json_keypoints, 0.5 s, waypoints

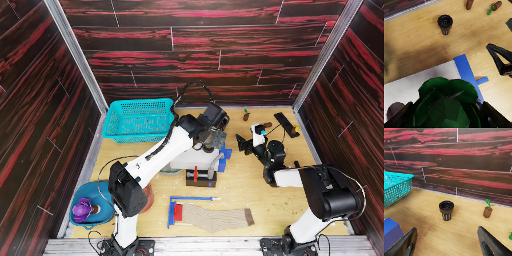R 431 -185 160, 91 41 -9, 41 -91 -4, 75. L 364 -17 228, 52 -24 -82, -41 -91 0, 85. Camera -117 52 882, 63 0 -78, -1 -100 -1
{"right": {"points": [321.9, -233.7, 169.9, 411.5, -141.3, 161.3, 450.3, -228.0, 158.0]}, "left": {"points": [301.2, 11.2, 326.8, 342.3, -65.3, 228.7, 385.4, 30.6, 228.3]}}

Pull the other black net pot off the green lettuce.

{"right": {"points": [220.3, -205.6, 214.2, 253.7, -80.9, 221.2, 330.5, -138.1, 215.0]}, "left": {"points": [237.4, 49.6, 412.4, 279.2, -13.6, 314.0, 313.8, 39.9, 314.9]}}
